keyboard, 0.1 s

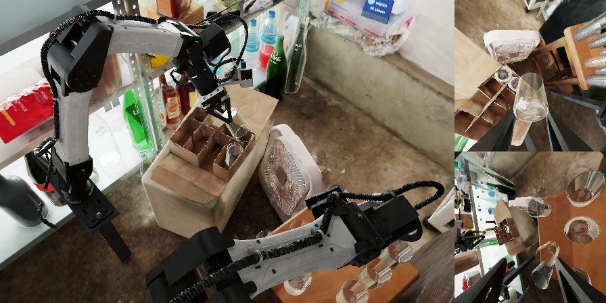R 202 689 312, 1 77 64, 41 58 -70, 75. L 2 750 620, 50 82 -29, 15 -41 -90, 45. Camera 960, 0 83 56, 100 0 0

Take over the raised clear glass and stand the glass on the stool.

R> a6 r1 w13 i3 q1 j3 L> d1 r2 s6 k2 l3 x45
